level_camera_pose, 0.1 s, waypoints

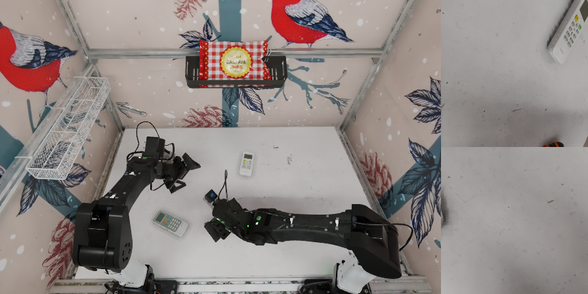R -11 777 340, -47 72 51, 70 -4 71, 89. L -110 739 483, 62 71 34, 60 -70 38, 93. Camera 885, 0 77 64, 100 0 0
R497694335453572551570496571089 L472685371562571534560430538093

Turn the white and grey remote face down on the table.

R479696332450580534553497585089 L480682370578560518546425547093
